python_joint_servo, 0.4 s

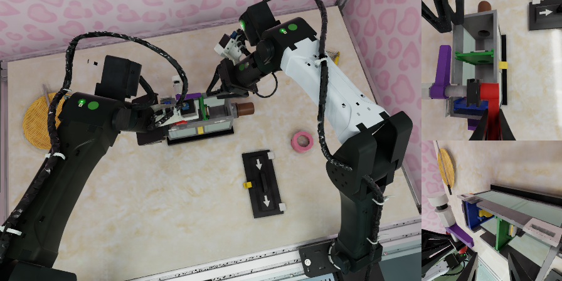R joints 15 130 120 -67 -42 20, 443 -72 158, -1 70 -72, 0 -72 -70, 34. L joints -25 113 99 -55 24 65, 390 48 160, 12 -50 -86, -99 3 -16, 11. Camera 156 3 767, 27 -6 -96, -21 -98 0
right.servo_j([0.265, 2.261, 2.101, -1.172, -0.739, 0.341])
right.gripper.move(0.034)
left.servo_j([-0.429, 1.970, 1.732, -0.952, 0.420, 1.133])
left.gripper.move(0.011)

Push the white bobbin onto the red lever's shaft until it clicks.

right.gripper.move(0.033)
left.servo_j([-0.410, 2.031, 1.783, -1.083, 0.482, 1.125])
left.gripper.move(0.000)
